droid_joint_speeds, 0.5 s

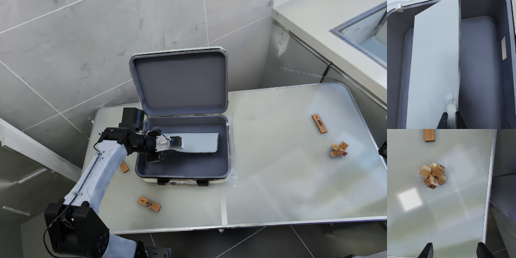R joints -30 98 93 -68 -13 -39, 343 -465 188, 35 6 -93, 18 -98 0, 45. L joints -2 93 75 -54 32 83, 348 206 161, 25 -53 -81, -96 -5 -26, 9. Camera 18 -3 874, 50 17 -85, 9 -99 -14

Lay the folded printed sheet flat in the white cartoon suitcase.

[0.00, 0.00, 0.00, 0.00, 0.00, 0.00, 0.53, -0.04, 0.44, 0.06, -0.27, -0.11, -0.05, 1.00]
